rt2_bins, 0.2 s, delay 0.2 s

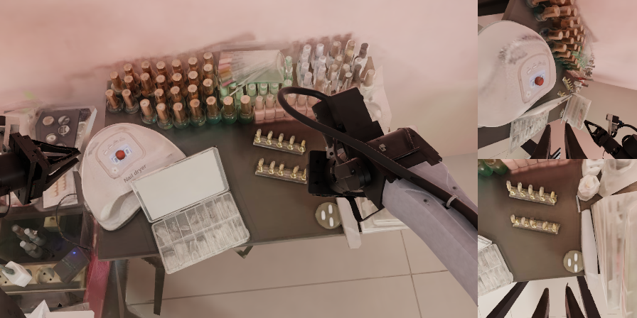R 332 -137 147, 35 3 -94, -12 -99 -7, 14. L 400 282 166, 49 -69 -53, 32 -42 85, 12. Camera 42 36 823, 45 -4 -89, -9 -100 0

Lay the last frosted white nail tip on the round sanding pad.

0 128 128 128 128 128 128 214 128 128 128 128 128 128 221
